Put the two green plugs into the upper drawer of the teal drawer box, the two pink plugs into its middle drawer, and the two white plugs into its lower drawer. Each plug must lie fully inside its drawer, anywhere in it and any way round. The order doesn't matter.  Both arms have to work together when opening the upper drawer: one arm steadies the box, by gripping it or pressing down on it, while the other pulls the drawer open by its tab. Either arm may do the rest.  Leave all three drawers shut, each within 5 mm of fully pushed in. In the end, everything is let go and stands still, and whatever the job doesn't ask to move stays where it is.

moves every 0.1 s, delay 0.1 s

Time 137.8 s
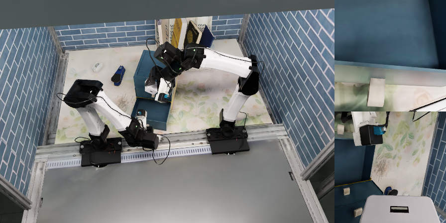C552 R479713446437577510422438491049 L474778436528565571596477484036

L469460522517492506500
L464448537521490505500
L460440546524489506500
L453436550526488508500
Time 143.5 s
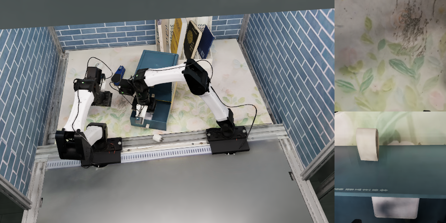C552 R471769457506600507403504525065 L421753459504590544600500492059

R547469472503528486500
R555478468506536484500
R548484470509540490500
R539488474510542496500
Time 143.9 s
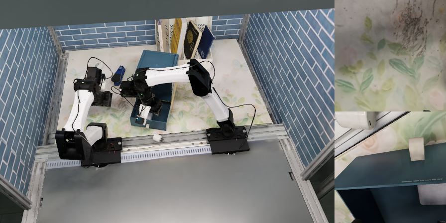C552 R483765448522597507414516549065 L421753459504590543600500492059

R517489477511544508500
R498488478512546518500
R486490471514549523500
R480493465515551525500
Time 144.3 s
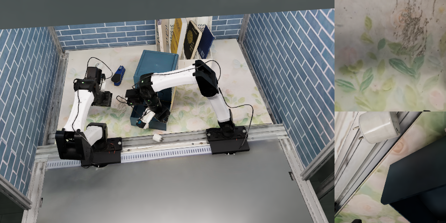C552 R488763439519598511445501583065 L421753459504590543600500492059

R481500463514554525500
R485505464512557526500
R487509474507557529500
R486510482503555532500
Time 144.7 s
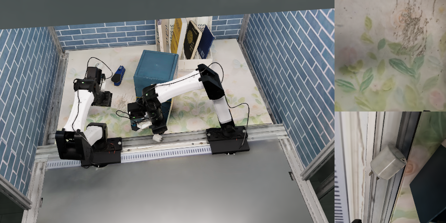C552 R488768427509598517491484598065 L421753459504590543600500492059

R486508490501549533500
R484505494500542533500
R482500495500532530500
R482497496500525526500
